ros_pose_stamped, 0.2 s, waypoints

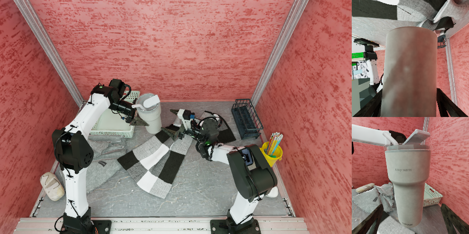R 373 -32 271, 37 92 15, 91 -39 14, 94. L 405 56 254, -9 -88 -46, 97 -17 15, 81. Camera -130 -65 887, 64 0 -76, 0 -100 0
right_pose: {position: {x: 0.3732, y: -0.0323, z: 0.2712}, orientation: {x: -0.512, y: -0.403, z: -0.658, w: 0.377}}
right_gripper: {position: 0.0944}
left_pose: {position: {x: 0.4046, y: 0.0563, z: 0.2541}, orientation: {x: 0.679, y: 0.518, z: -0.354, w: 0.381}}
left_gripper: {position: 0.0810}

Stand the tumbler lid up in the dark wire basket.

right_pose: {position: {x: 0.3771, y: -0.0156, z: 0.2780}, orientation: {x: -0.507, y: -0.421, z: -0.645, w: 0.388}}
left_pose: {position: {x: 0.4016, y: 0.0518, z: 0.2645}, orientation: {x: 0.667, y: 0.501, z: -0.381, w: 0.398}}
left_gripper: {position: 0.0658}
